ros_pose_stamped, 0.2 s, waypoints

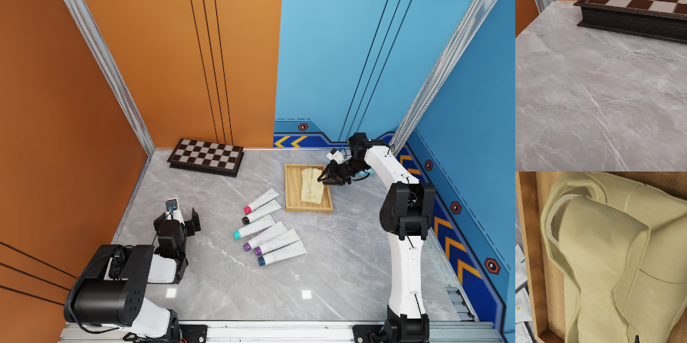R 507 -195 73, 11 61 -78, -1 -79 -62, 30. L 361 345 72, 92 23 -32, 22 -97 -8, 96. Camera -54 57 797, 64 1 -77, 0 -100 -1
right_pose: {position: {x: 0.5074, y: -0.1945, z: 0.0726}, orientation: {x: -0.943, y: 0.025, z: -0.050, w: 0.327}}
right_gripper: {position: 0.0304}
left_pose: {position: {x: 0.3607, y: 0.3448, z: 0.0716}, orientation: {x: -0.810, y: -0.068, z: -0.574, w: 0.096}}
left_gripper: {position: 0.0956}

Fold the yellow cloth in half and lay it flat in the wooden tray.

right_pose: {position: {x: 0.4984, y: -0.1965, z: 0.1103}, orientation: {x: -0.962, y: 0.026, z: -0.092, w: 0.257}}
right_gripper: {position: 0.0310}
left_pose: {position: {x: 0.3608, y: 0.3448, z: 0.0718}, orientation: {x: -0.810, y: -0.068, z: -0.574, w: 0.096}}
